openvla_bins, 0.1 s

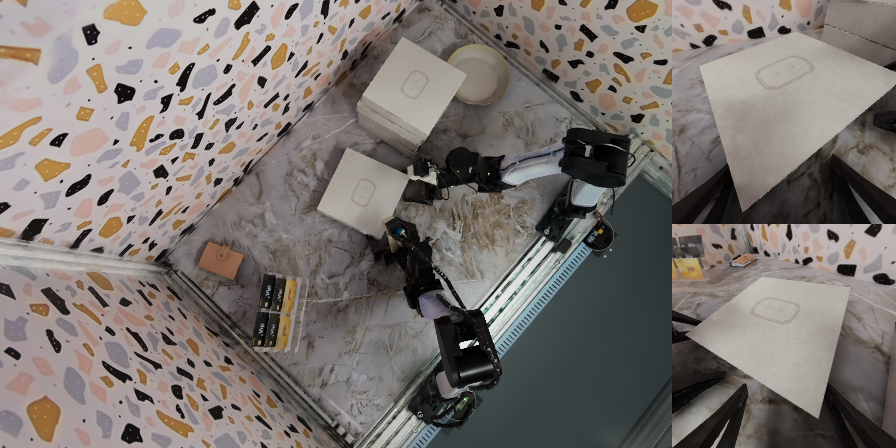R 197 -107 1157, -87 16 46, -5 -97 24, 79. L 133 17 1159, -46 -64 61, 86 -51 11, 93. Camera 1164, 0 -16 -99

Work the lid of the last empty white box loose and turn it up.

128 128 128 128 127 128 216 128 128 128 128 128 128 250
